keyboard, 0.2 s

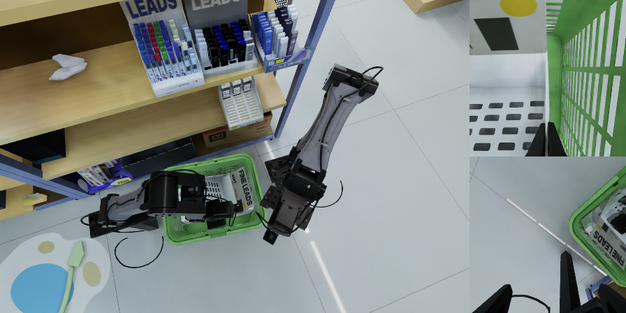R 148 756 101, 3 99 -14, -85 10 52, 92. L -54 1021 126, 30 95 3, 21 -3 -98, 3. Camera 1168, 0 94 35, 100 0 0

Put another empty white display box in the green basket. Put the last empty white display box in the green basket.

L> a2 f5 x2
